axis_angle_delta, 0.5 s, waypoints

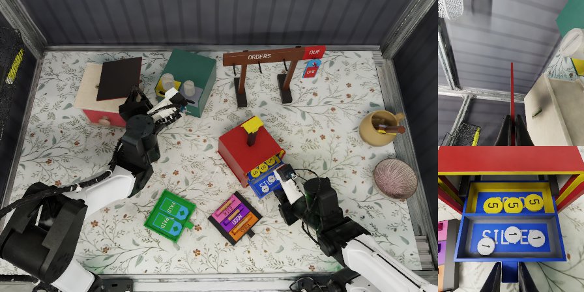R 246 -176 51, 60 40 -69, 55 -84 0, 16. L 466 197 200, 97 24 -9, -3 -22 -97, 4. Camera 1 2 928, 40 -1 -92, -1 -100 1

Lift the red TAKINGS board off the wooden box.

right position: 3.8 2.6 0.3; rotation: -0.24 -0.09 0.97 0.3; gripper: 0.0
left position: -2.9 -1.5 3.5; rotation: -0.94 0.25 -0.24 26.0; gripper: 0.0
